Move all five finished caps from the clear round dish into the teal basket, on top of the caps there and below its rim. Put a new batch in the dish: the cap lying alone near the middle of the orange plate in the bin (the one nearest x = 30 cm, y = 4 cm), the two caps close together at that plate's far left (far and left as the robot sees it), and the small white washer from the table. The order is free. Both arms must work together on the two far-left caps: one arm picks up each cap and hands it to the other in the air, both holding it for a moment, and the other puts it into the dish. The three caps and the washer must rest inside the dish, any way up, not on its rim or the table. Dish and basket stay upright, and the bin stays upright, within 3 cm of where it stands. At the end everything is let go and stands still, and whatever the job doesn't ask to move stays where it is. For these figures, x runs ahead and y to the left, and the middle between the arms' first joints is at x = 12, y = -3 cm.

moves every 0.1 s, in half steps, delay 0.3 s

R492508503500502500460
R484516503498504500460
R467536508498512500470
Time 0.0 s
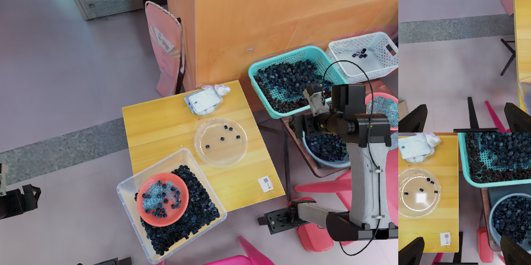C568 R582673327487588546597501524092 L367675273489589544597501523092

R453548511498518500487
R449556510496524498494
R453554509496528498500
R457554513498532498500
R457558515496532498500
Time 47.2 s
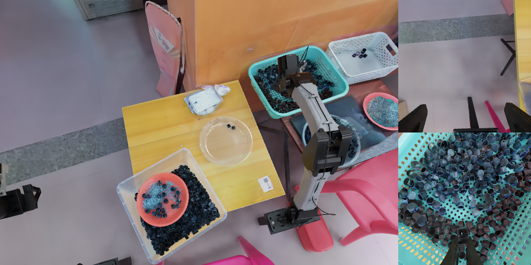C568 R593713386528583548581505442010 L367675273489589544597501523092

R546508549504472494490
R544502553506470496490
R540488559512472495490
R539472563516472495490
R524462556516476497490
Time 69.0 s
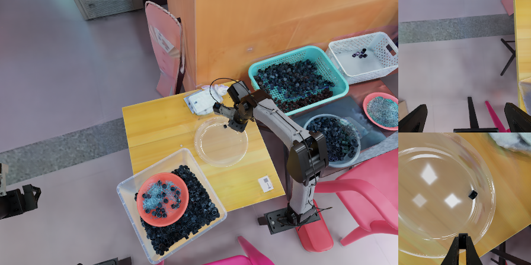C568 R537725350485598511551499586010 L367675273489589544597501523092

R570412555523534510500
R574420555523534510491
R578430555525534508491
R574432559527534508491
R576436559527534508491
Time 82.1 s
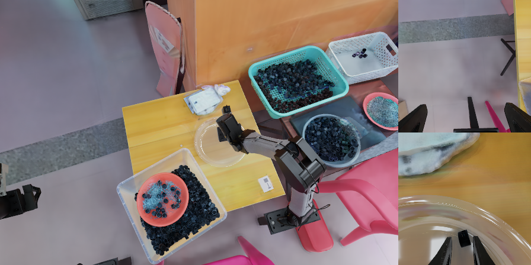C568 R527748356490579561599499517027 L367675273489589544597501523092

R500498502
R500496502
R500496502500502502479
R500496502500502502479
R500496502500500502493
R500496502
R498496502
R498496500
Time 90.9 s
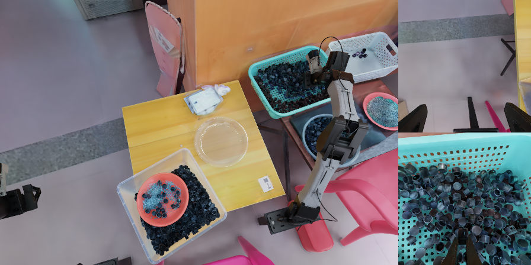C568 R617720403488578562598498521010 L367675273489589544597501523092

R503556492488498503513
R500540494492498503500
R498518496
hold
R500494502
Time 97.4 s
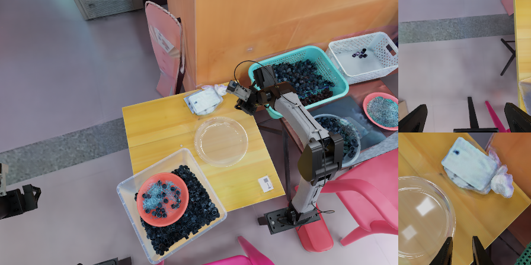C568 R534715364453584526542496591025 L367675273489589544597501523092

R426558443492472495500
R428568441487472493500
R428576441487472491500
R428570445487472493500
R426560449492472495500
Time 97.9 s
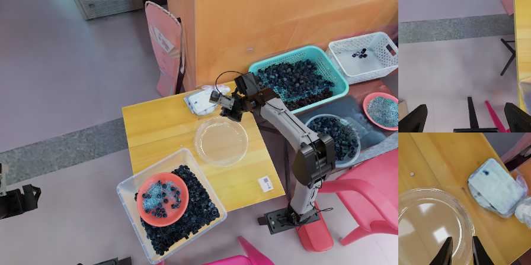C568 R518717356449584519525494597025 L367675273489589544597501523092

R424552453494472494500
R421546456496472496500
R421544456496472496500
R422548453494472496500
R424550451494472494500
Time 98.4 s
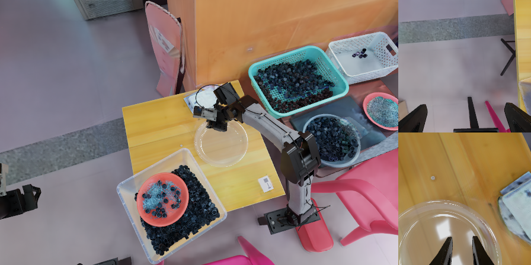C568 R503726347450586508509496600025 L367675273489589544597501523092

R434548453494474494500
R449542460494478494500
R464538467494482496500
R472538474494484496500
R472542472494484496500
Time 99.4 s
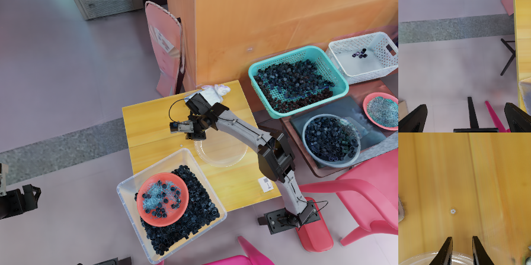C568 R483734339451587497487496599025 L367675273489589544597501523092

R491544481494496496500
R491548481492496495500
R494550478492496495500
R496550478492498495500
R497542480492498495500
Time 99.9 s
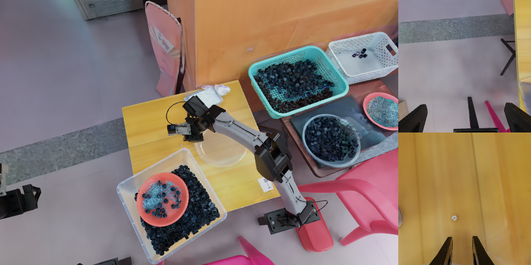C568 R480736338450587497485495599025 L367675273489589544597501523092

R502542476491498493500
R504542476489498493500
R504542476489498493500
R504542478489498493500
R504542478489498493500
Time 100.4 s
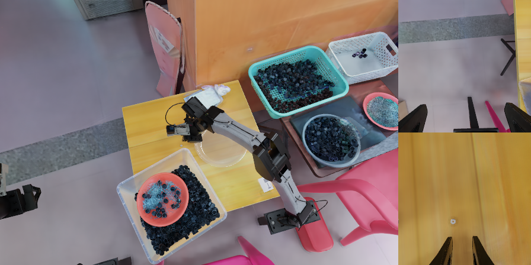C568 R479737338449586497485495599025 L367675273489589544597501523092

R505538480492498495500
R505526482494498494500
R503514490
R502504496
hold
hold
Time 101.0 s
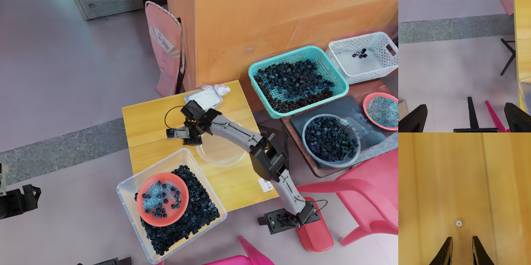C568 R480742336452588494484498599025 L367675273489589544597501523092

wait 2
R498512494498490500500
R493522490500482500500
R491520493500482500500
R484510499504486504500
R476494506509490507500
R473488510509494509500
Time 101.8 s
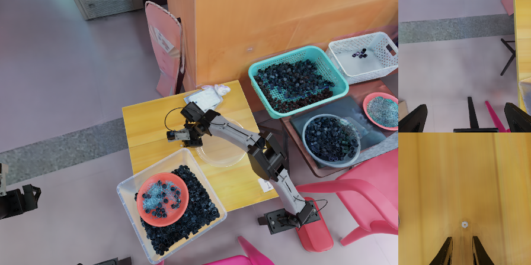C568 R481747333455589488480503598025 L367675273489589544597501523092

R475490510509494507500
R477494510507496508500
R477498512506496506500
R477500512506496506500
R477500512506496504500
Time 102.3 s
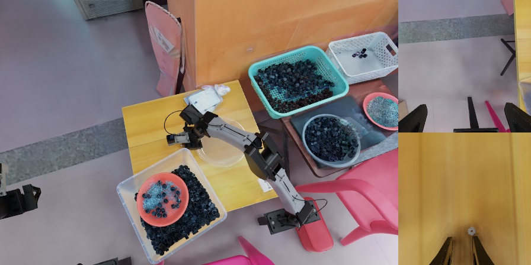C568 R480749332455588487477503597025 L367675273489589544597501523092

R481500511506498504500
R485500509506498504500
R489500509506498502500
R489500509506498502500
R491500509506498502500
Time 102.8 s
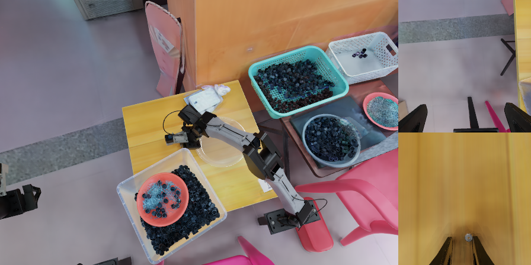C568 R478749332454588487477502597025 L367675273489589544597501523092

R491500509
R495500508
R496500506
R500500506
R500500506
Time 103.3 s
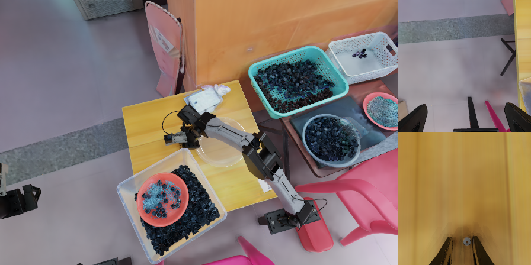C568 R476749333453587488476501597025 L367675273489589544597501523092

R500500504
R502500504
R502502504
R502502502
R502500502500500500481
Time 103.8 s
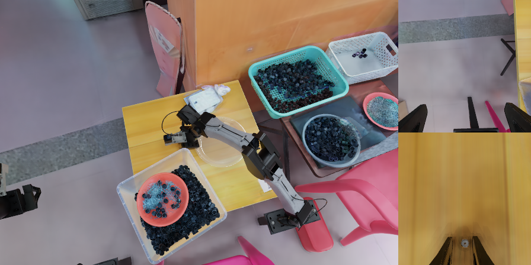C568 R476749333453587488475500597025 L367675273489589544597501523092

R502500502500500500481
R502500500500500500493
hold
hold
hold
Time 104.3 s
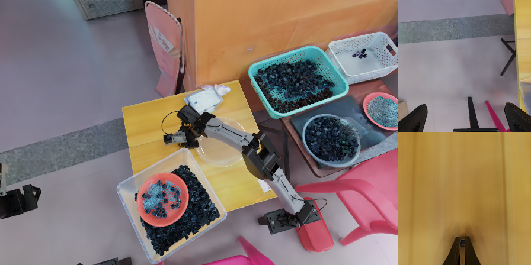C568 R476749333453587489475499597007 L367675273489589544597501523092

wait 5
R507476516
R512450531
R516414531
R519384537505502508500
R538388523505500508500
R549390515507500512500
R563398508509498513500
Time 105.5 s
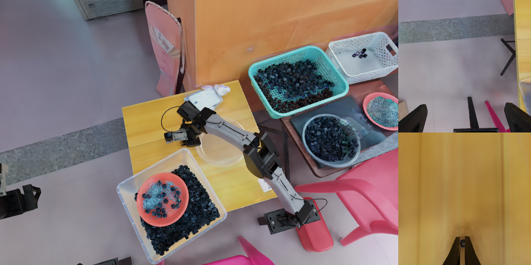C568 R480744335458589485475504597007 L367675273489589544597501523092

R576410501507498514500
R578440496507498512500
R576466495505496512500
R563488489503496512500
R553500490503496512500
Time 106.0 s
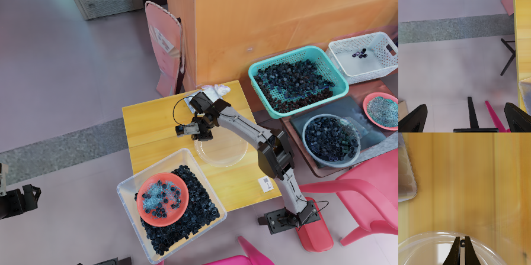C568 R494735337458590488476502597007 L367675273489589544597501523092

R535496491503496512500
R522486492501496512500
R512480495503496514500
R508478497503498514500
R508482497503498514500
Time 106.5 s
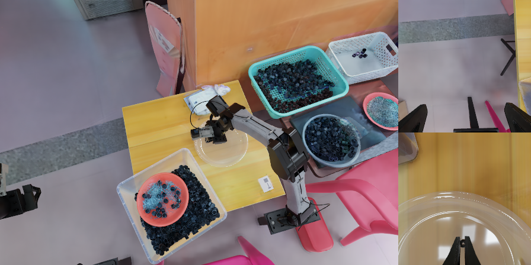C568 R507743335459590487476503597007 L367675273489589544597501523092

R504480500503500512500
R502474500503500512500
R498472500503500512500
R498474502503500512500
R498478502503500512500
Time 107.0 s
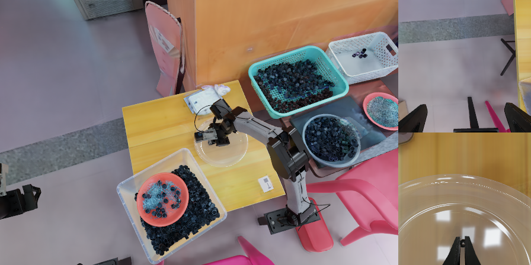C568 R509748335458590487475502597007 L367675273489589544597501523092

R500482500501500510500
R502484498501500508500
R502486498500500506500
R502488498
R502488498
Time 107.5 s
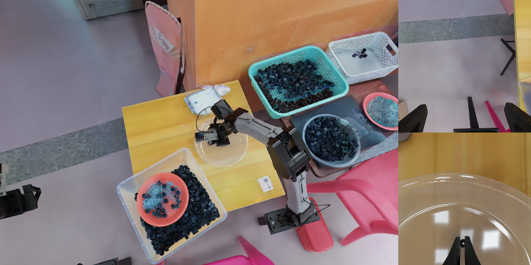C568 R509748335455589488475500597007 L367675273489589544597501523092

R504488498
R504490498
R504490498
R504490498
R504490498500502502522
R504490498500500502522
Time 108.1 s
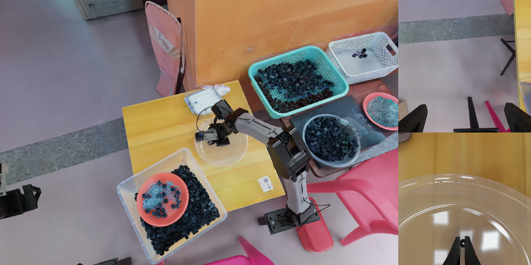C568 R508748335454588488474500597007 L367675273489589544597501523092

R502490500500500502512
R498490502
R498490500
R498490500
R498492500
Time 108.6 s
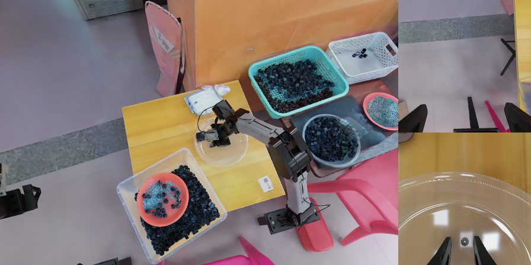C568 R509748335454588488475500597028 L367675273489589544597501523092

R498492502
R498492502
R498492502
R496494502
R496496500
R496498500
R496498500
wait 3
R496466498500506498500
R496432496500510494500
R479390489501516492500
R465364490507522489500
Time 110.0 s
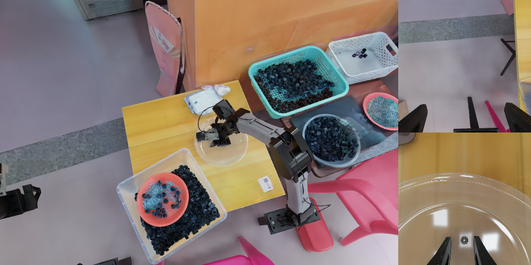C568 R510747334454588487475501597028 L367675273489589544597501523092

R448362470509524487500
R443374456507526485500
R444390448505530484500
R444396446505534482500
R446414450505532484500
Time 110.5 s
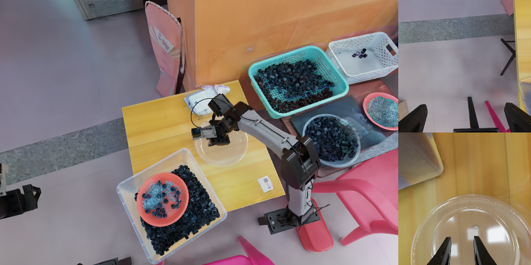C568 R504722326460591489483505598028 L367675273489589544597501523092

R447430456507530487500
R451464457505528488500
R449488456503528486500
R446512450501526484500
R444530448501526482500
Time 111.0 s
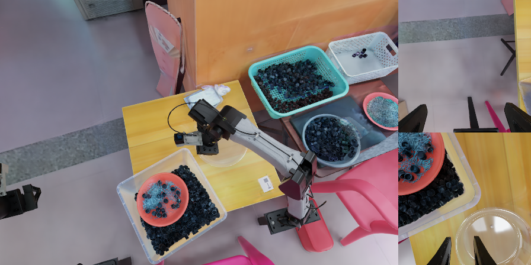C568 R494702311466594493496505600028 L367675273489589544597501523092

R446544448501526480500
R446548450501526480500
R446552452503526482500
R446554452503524484500
R446556450503524484500
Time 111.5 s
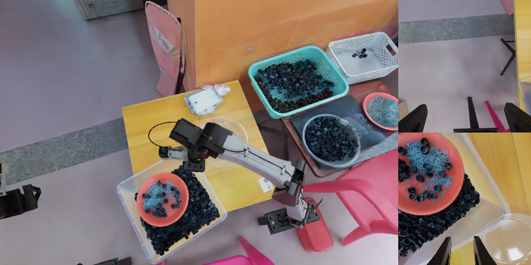C568 R484702297472596495506507600028 L367675273489589544597501523092

R446556450505524484500
R448554452505524484500
R451554455505522486500
R460548469505520488500
R468544478507516489500
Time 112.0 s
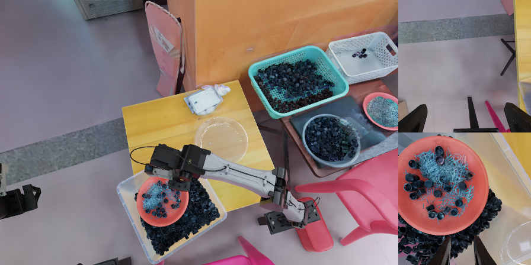C568 R475708283479598495516508598028 L367675273489589544597501523092

R471542486508514495500
R471542486508512499500
R475548486508512497500
R487552485505510492500
R489546489507508491500
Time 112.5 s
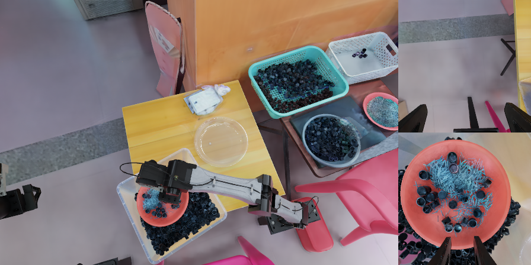C568 R468711277479598497523508597028 L367675273489589544597501523092

R490546495507506489500
R492552497507504485500
R490556499505504486500
R488554499505504488500
R488546501507502491500
